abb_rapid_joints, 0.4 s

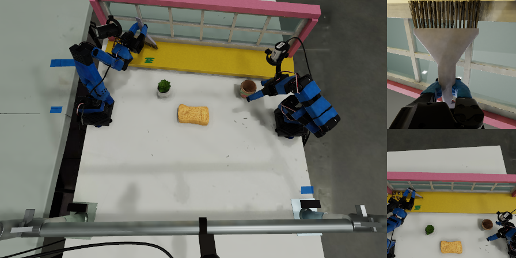R joints 53 -92 77 70 93, 101 -224 79, 44 38 -81, 65 -76 0, 91. L joints -66 15 53 -77 92, 274 204 134, 90 -42 16, 42 91 0, 19. Camera -279 -3 668, 33 0 -94, 6 -100 2
T_ROB_R: MoveAbsJ [52.7,-91.8,76.5,69.8,92.7], vmax, fine, tool0;
T_ROB_R: g_MoveTo 91.1;
T_ROB_L: MoveAbsJ [-65.7,14.8,52.9,-76.6,91.9], vmax, fine, tool0;
T_ROB_L: g_MoveTo 19.0;

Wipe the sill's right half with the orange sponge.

T_ROB_R: g_MoveTo 91.3;
T_ROB_L: MoveAbsJ [-56.6,20.8,42.5,-71.9,92.1], vmax, fine, tool0;
T_ROB_L: g_MoveTo 0.0;
